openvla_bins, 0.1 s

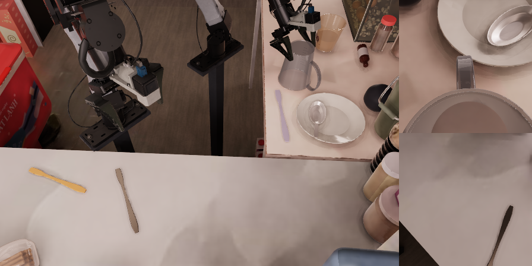R -115 -40 640, 36 80 48, -72 56 -40, 92. L 309 -250 1018, 45 88 16, -81 48 -32, 92. Camera 777, -4 -62 -79

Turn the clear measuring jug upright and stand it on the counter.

128 128 128 128 128 128 255 128 128 128 128 128 128 255
